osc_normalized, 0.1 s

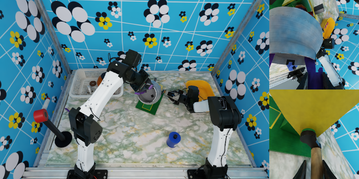R 501 -166 49, 64 68 -35, 70 -33 63, 28. L 371 -5 288, 20 -68 -70, 43 -58 69, 27. Camera -126 86 876, 62 -2 -78, -1 -100 2

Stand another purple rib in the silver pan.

[0.000, 0.000, 0.000, 0.000, 0.000, 0.000, 0.40, -0.003, -0.009, -0.008, -0.024, 0.014, 0.005, 1.00]
